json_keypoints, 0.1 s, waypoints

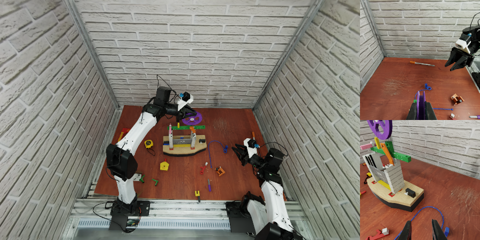R 266 -256 208, 75 63 -22, 64 -76 0, 25. L 382 -20 355, 5 -97 -25, -100 -5 0, 10. Camera -107 56 915, 62 -1 -79, 1 -100 2
{"right": {"points": [176.5, -331.6, 234.6, 251.5, -239.0, 208.1, 280.4, -273.3, 208.0]}, "left": {"points": [376.8, 95.6, 385.3, 367.4, -21.1, 355.0, 397.3, -19.7, 355.0]}}

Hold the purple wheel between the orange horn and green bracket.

{"right": {"points": [176.2, -331.8, 234.1, 252.4, -240.2, 208.0, 280.4, -273.8, 208.3]}, "left": {"points": [376.3, 95.5, 385.4, 372.6, -20.9, 354.9, 392.5, -19.9, 354.9]}}
